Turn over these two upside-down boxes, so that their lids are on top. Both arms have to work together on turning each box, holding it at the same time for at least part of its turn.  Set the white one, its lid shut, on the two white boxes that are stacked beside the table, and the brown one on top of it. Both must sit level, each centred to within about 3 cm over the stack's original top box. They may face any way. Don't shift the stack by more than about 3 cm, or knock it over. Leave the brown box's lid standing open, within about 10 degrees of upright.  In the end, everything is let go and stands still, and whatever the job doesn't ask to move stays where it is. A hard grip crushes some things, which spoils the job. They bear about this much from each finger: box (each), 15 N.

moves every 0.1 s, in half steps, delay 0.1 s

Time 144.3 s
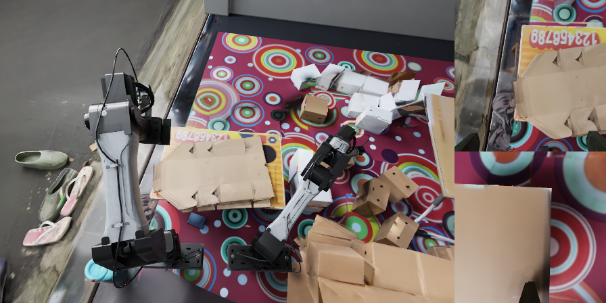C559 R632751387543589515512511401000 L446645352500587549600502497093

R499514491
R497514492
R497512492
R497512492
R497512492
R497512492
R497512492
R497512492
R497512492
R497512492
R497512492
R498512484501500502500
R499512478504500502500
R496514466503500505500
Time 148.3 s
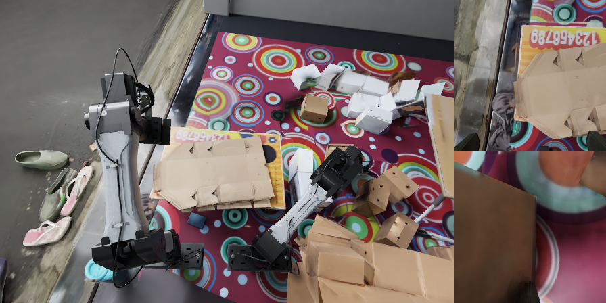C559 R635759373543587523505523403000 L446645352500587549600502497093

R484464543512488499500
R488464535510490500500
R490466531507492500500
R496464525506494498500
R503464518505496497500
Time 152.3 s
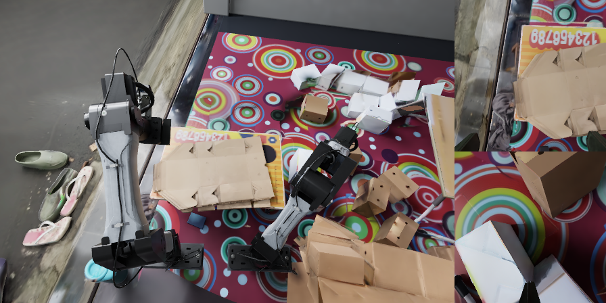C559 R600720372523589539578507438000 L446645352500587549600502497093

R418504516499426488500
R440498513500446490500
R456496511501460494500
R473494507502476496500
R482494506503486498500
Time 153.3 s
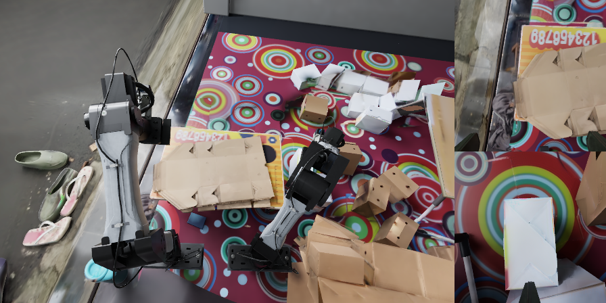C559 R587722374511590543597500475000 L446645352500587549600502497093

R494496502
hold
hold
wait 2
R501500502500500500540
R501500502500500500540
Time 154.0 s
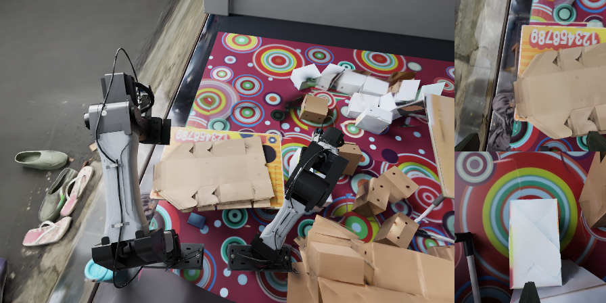C559 R586721375510589544597500477008 L446645352500587549600502497093

R501500502500502500540
R501500502500500500540
R500500500500500500540
R501500502500502500524
R501500502500502500509
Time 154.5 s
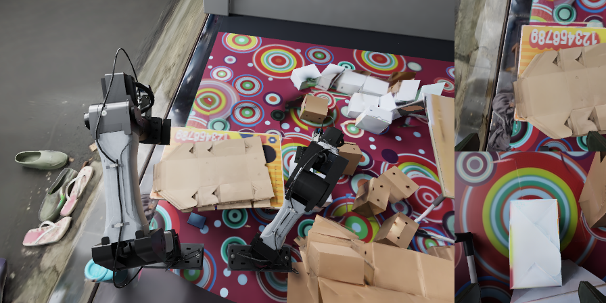C559 R586721375510589544597500477087 L446645352500587549600502497093

hold
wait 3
R504504502
R503508505
R508522511500500500500
R510536517
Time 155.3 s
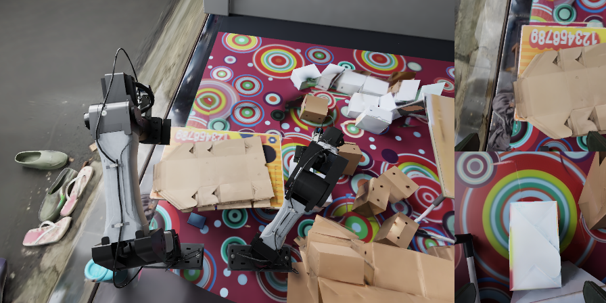C559 R587721375511589545597500477092 L446645352500587549600502497093

R512552521497498502500
R513564525495498503500
R512564531
R511564534
R509566533
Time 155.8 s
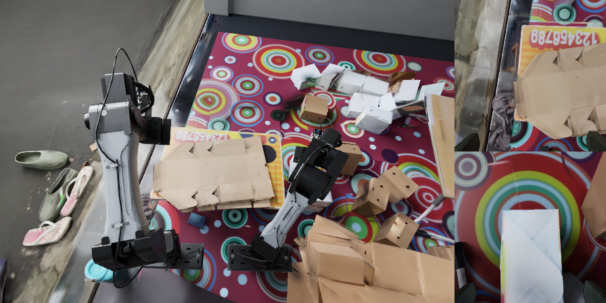C559 R589729380511589545597500477092 L446645352500587549600502497093

R508568531
R508568529
R510568527
R509560523
R508554519
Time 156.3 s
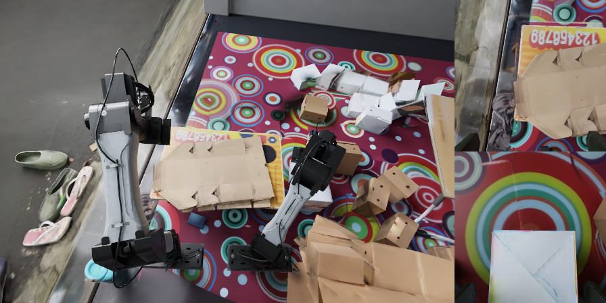C559 R590740386510589545598500479092 L446645352500587549600502497093

R506542513
R507534510
R506526505
R506522505
R505522504
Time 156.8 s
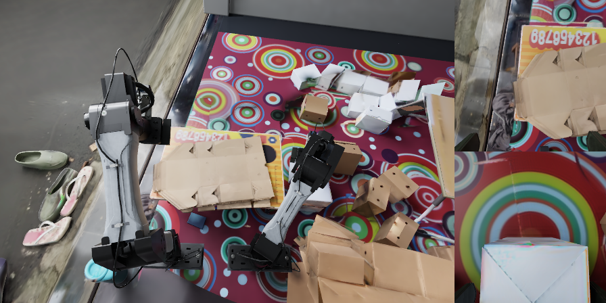C559 R590743388509589545598501479092 L446645352500587549600502497093

R504522502
R504524499
R504524499
R503520498
R503510498
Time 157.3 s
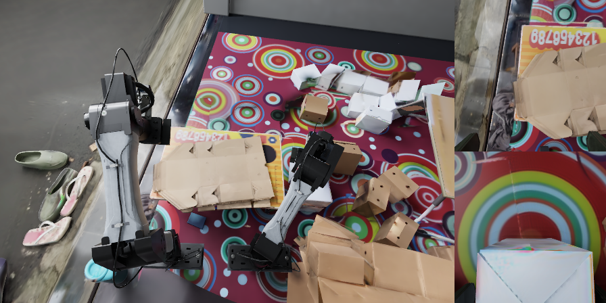C559 R590745388509589545598501478092 L446645352500587549600502497093

R506502501
hold
hold
R500502497
R498502497
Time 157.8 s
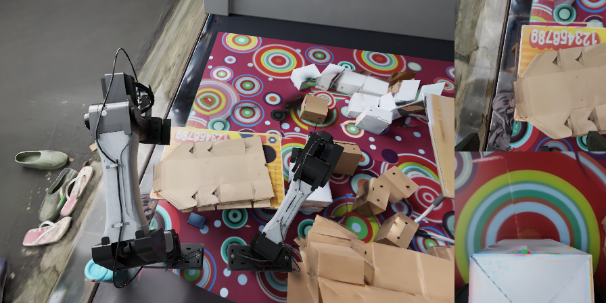C559 R591746388510589544598500478092 L446645352500587549600502497093

R499502498
hold
R499502498500498500495
R499502498500498500495
R499502498500498500495
R499502498500498500495
R499502498500500500495
R499502498500500500495
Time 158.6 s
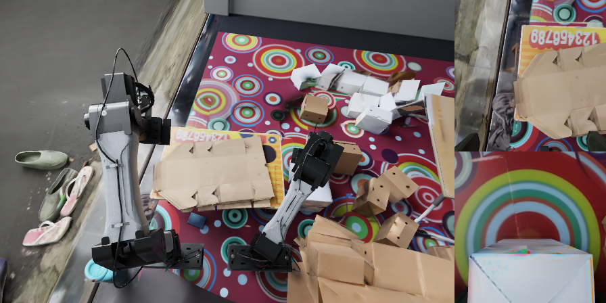C559 R591746388510589544597500478083 L446645352500587549600502497093

R498502497500500500495
R498502497498498501495
R497502495498500501495
R497502495498500501495
R497502495498500501495
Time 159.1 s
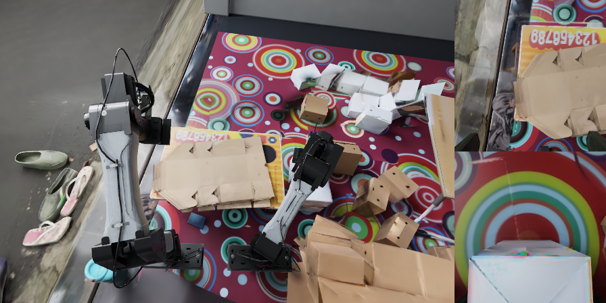C559 R591746389510589545597500478075 L446645352500587549600502497093

R497502495498500501495
R497502495498500501495
R498502497498500501495
R498502497498500501495
R498502497498500501495
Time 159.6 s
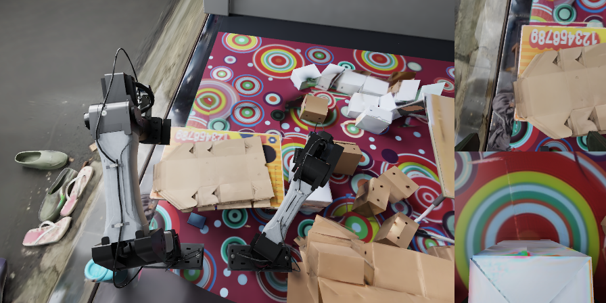C559 R591746389510589545597500478069 L446645352500587549600502497093

R498502497498500501495
R498502497498500501508
R498502497
R498502497
hold
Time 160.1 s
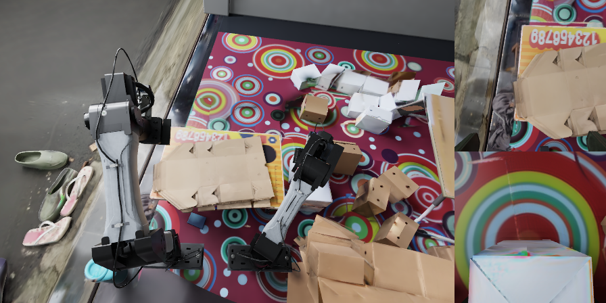C559 R591746389510589545597500478068 L446645352500587549600502497093

R501494504
R503488510
R509464526
R514440544505500497500
R518390553513500491500
R522346558523500484500
R523300550531500481500
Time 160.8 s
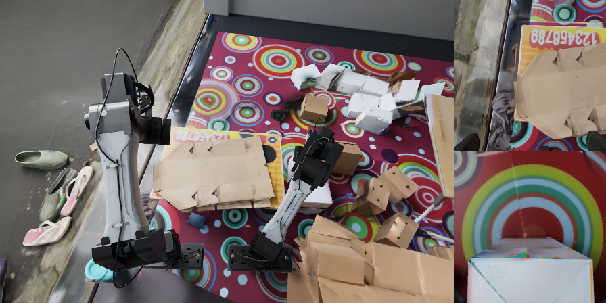C559 R589743388506592539598503479068 L446645352500587549600502497093

R529262551539502475500
R520254535542502473500
R509264516542502473500
R493284490540502474500 L507502503498494494500
R480302472536502475500 L513504505496490488500
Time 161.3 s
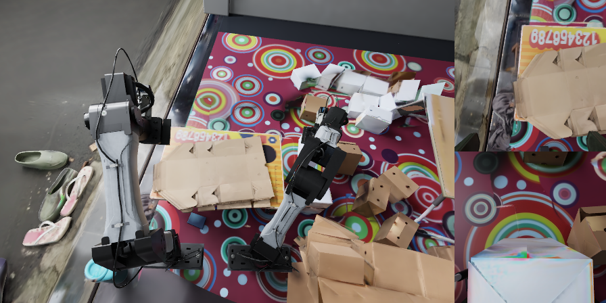C559 R591704392516582555598495479068 L446645352500587549600502497093

R460320467532508487500 L532510514492474469500
R441326468532512497500 L551514523488462452500
R415384484523520525500 L568514530484448436500
R399438496514528551500 L576512532481438428500
R391482506505534570500 L582510530476432424500
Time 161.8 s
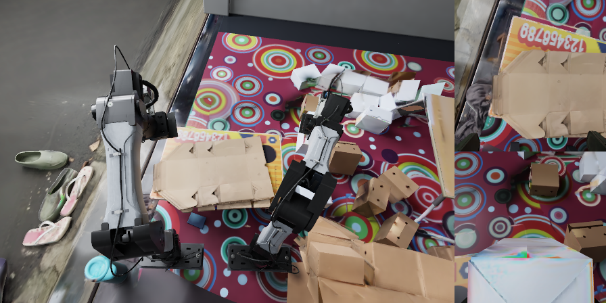C559 R579677385519573565596498474068 L452649355510590543597482517093

R390488514506538577500 L584510529471430425500
R388478515503542577500 L586508525465428427500
R388474511498546577500 L585506520461428427500
R390466507493548573500 L584504519455428429500
R391462506489550571500 L586502518451428431500
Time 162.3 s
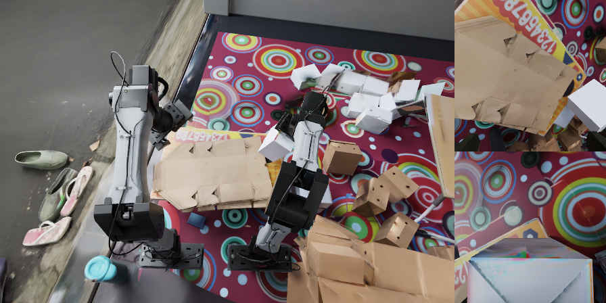C559 R555683382496584553579535450068 L466653360531589533566454560093

R392464503485552569500 L584502514448432437500
R392466500483554569500 L581502511446436441500
R394468492475556565500 L570498512451444449500
R396466485470558561500 L561496510456452455500
R404462485468556555500 L547492508469464466500
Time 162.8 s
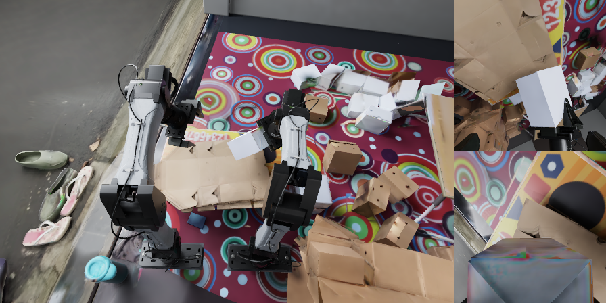C559 R532683376475589538542546422068 L479656362550584522521464591093

R408464484465556551500 L537490508477474475500
R421464489471550542500 L528492505486484483500
R432468494475544537500 L521494505492492489500
R452470502484532529500 L515496504497498492500
R465470510492524523500 L512496504498500494500
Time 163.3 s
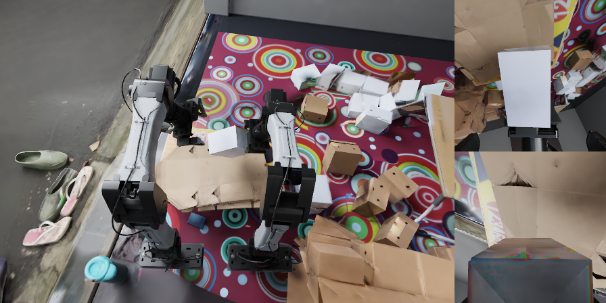C559 R516682368461589524506528404068 L483655363556581520504473596093

R479470515500516514500 L512498504
R486472518506508508500 L512498504
R490474517509504506500 L511498502
R493474517508502504500 L507498503
R493474517510502503500 L504496502
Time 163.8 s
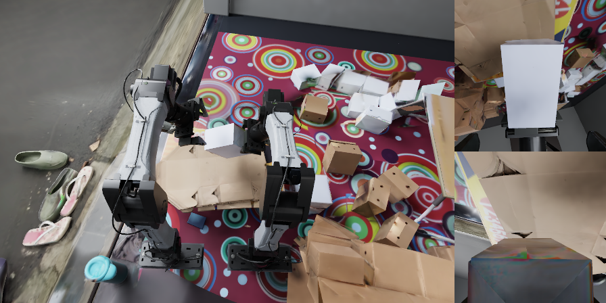C559 R514682368457588522497523403068 L484655363557580519503474597093

R493474517510502503500 L501496502
R494478516510500503500
R496482512508500501500
R497488510506500501500
R499492506
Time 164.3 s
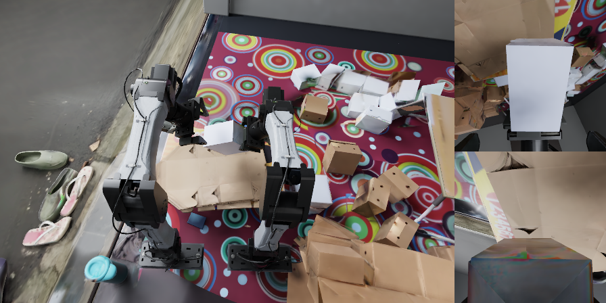C559 R513680369456586525496525403068 L485655363558579519503474597093

R500494503
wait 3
L502504503
L506508505
L515518514500502500500
L522530517497504500500
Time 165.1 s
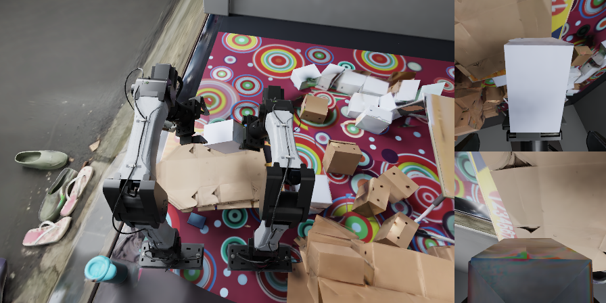C559 R513679370456586525495526404068 L485654364558579521504472596093

L525542514496504501500
L526550509493502500500
L526556501491500501500
L523560501488498501500
L523564498487496502500
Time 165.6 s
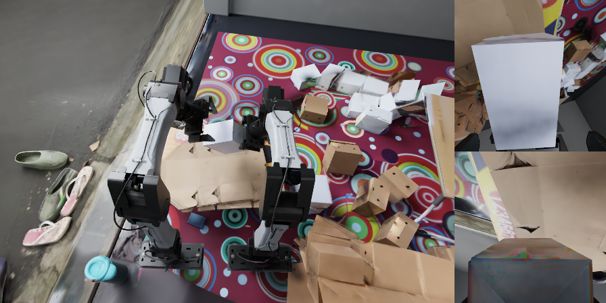C559 R513679370456586525495526404068 L492659369560577522507468594093

L522564499488496504500
L518562497488496504500
L512556496489494505500
R493496497 L510552493487496506500
R487492495500496510500 L507548493489498508500
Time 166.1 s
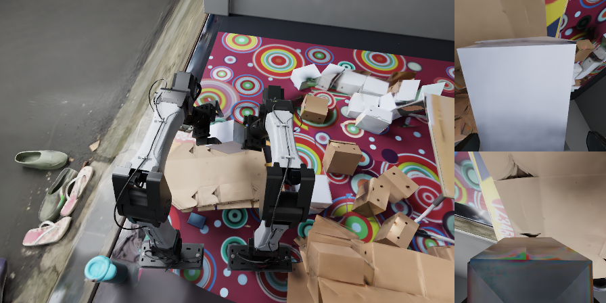C559 R514680370460588526495527404068 L496665370561576522506468595093

R488494496501498509500 L503540493490498507500
L494534495492496506500
R506504498 L490530493492496506500
R509510499 L491528491492496506500
R509510499497502495500 L490526493492496506500
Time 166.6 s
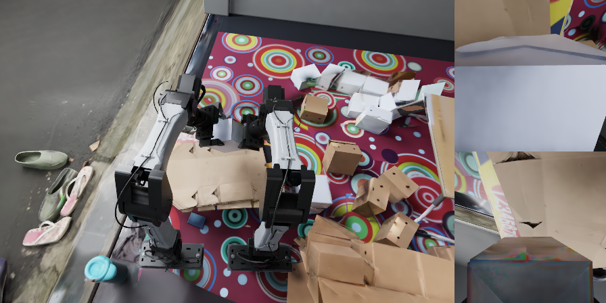C559 R512677370454585527495528404068 L498667370561577520506470595093

R509510499497502495500 L490526493492496506500
R509510499 L492520496495498506500
R507510500 L495514496
R506510498 L496510498
R503508498 L498506497
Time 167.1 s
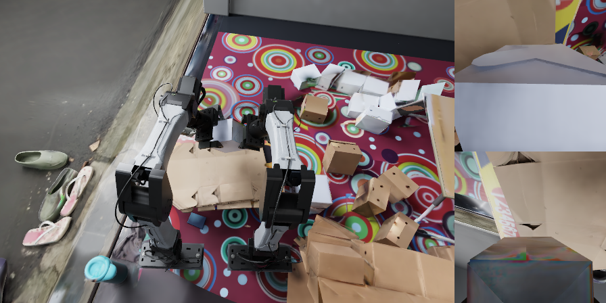C559 R512678370455585527495528404068 L497670370559579519506472596093

R502506499
R502506499
R500506497
R499506498
R499506498
R499506498
R499506498
R499506498
R499506498
R500504500
R499504498
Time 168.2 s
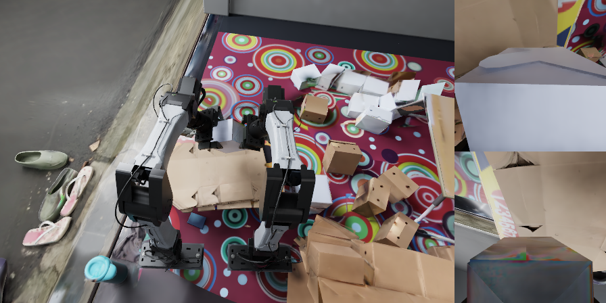C559 R513678370456586527495527404068 L497671369558579519506473596093

hold
hold
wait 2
L501500502500500500495
L500500500500500500495
L500500500500500500495
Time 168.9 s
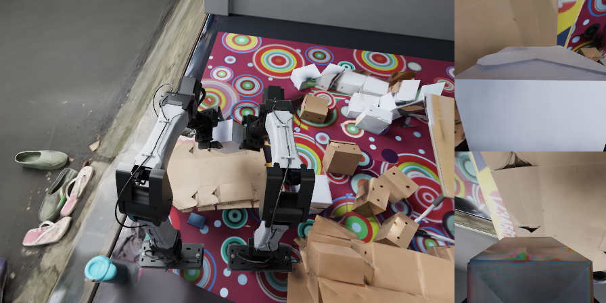C559 R513679370456586526495526404068 L497671370558579519506473596089

L500498500500500500495
L500498500502500499495
L501498502502500499495
L501498502502500499495
L501496502502500499495
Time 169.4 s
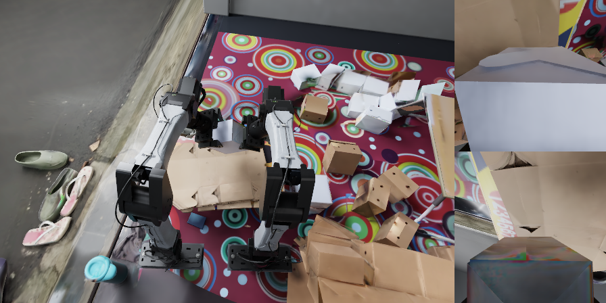C559 R513679370456586526495526404068 L497671369558579518506474596080

L501496502502500499495
L501496502502500499495
L501496502502500499495
L501496502502500499495
L501496502502500499495
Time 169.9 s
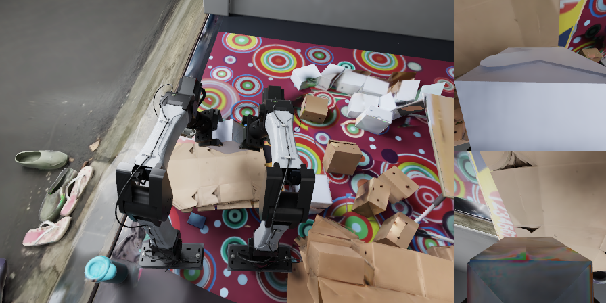C559 R513679370456586526495526404068 L497671369558579518506474596072

L501496502502500499495
L501496502502500499495
L501496502502500499495
L501496502502500499508
hold
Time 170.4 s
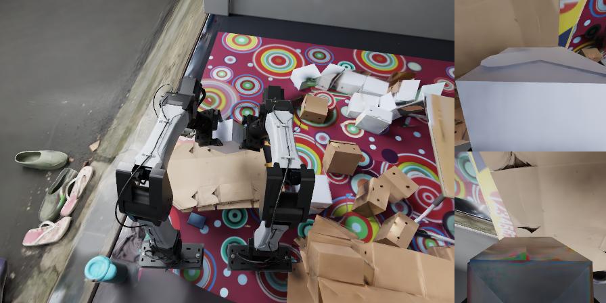C559 R513679370456586526494526404068 L497671369558579518506474596071

hold
hold
R500500507507498500500 L501498504506500498500
R500500514512498499500 L501500512512500499500
R500502527526496499500 L499502520526498499500
R498500543539496499500 L499500530539498499500
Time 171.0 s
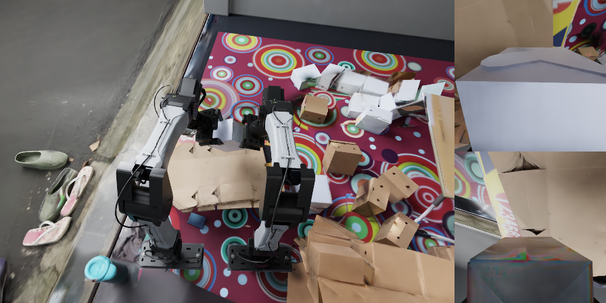C559 R513680373457585531495532405068 L497672372559578522506468595071

R497500548548494498500 L499500533548496498500
R497500551550494499500 L497500534552496500500
R497502548553494499500 L496506532552496500500
R499504547552494497500 L496508530552496500500
R500506542552496497500 L499510526552498500500
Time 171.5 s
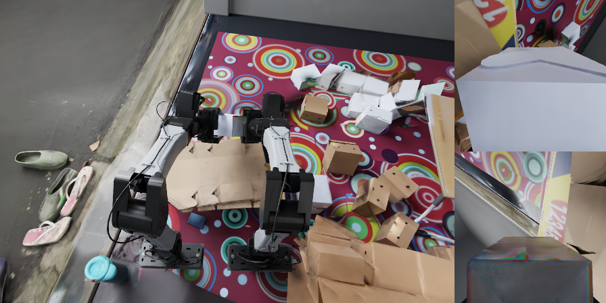C559 R513680387458567561497567425068 L498674383560561552503433575071

R501504539552496497500 L497510524552498500500
R501504536550498499500 L499510520552498500500
R503506535549498497500 L498512518551498503500
R501518533545500498500 L499524520547498504500
R506534533538502498500 L502538520541500503500
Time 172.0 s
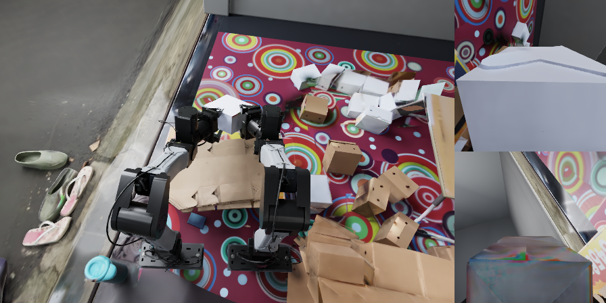C559 R513676398456532584501594465068 L497673391559529575499407536071

R508542529528504498500 L504544517532502504500
R507538524522504499500 L505538514525502504500
R507530520514504500500 L504528509516502506500
R508526514507504500500 L505522507511502505500
R507522510 L504516502505502504500
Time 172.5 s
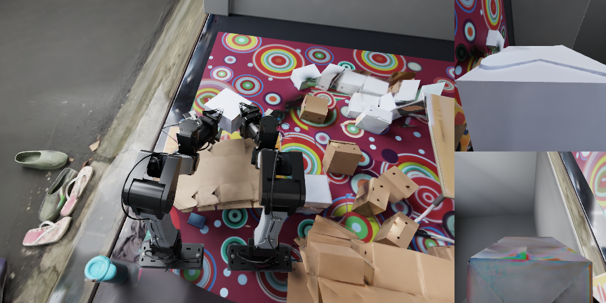C559 R513678403456510589501599489068 L497677396559509580498401512071

R507518507 L504512499
R509516506 L503510498
R506516505 L503510498
R506516505 L503510498
R508514504 L503508498
R508510504 L503504498
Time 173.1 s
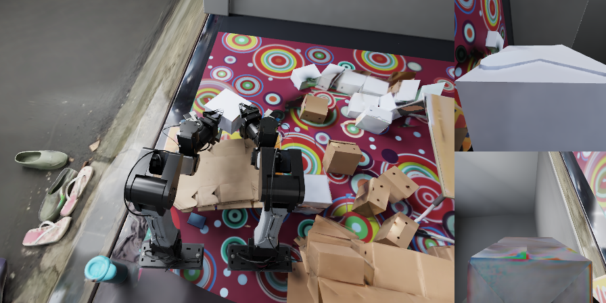C559 R513680403456510589501599489068 L497679396559509581499401512071

R508504504 L503500498
R508504504 L503500498
R508502504
R507502503
R507500503
